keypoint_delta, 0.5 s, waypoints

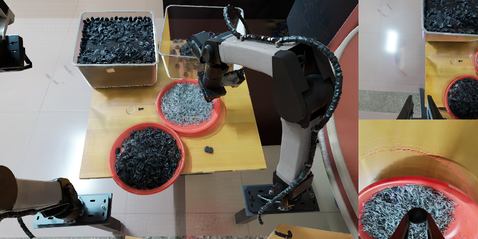R 102 657 471, -2 100 7, 30 7 -95, 23. L -363 400 379, -2 88 48, 100 -2 8, 20. Camera 714, 0 87 50, 100 0 0

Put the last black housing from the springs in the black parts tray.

R499483497505501482491499526 L500500500505500500496500500
